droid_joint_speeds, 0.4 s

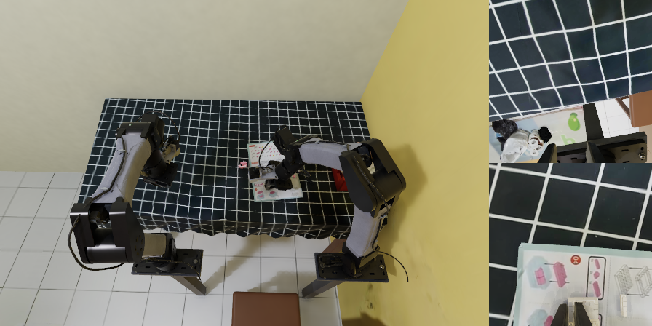R joints 32 107 63 -36 -25 -68, 259 -32 20, -10 44 -89, 98 21 0, 7. L joints 3 74 63 -78 1 18, 201 293 137, -1 0 -100, -25 -97 0, 25. Camera -174 30 879, 52 2 -85, 3 -100 -1

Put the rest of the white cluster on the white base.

[0.00, -0.07, 0.10, -0.18, -0.01, 0.00, 0.91, 0.00, 0.00, 0.00, 0.00, 0.00, 0.00, 0.72]
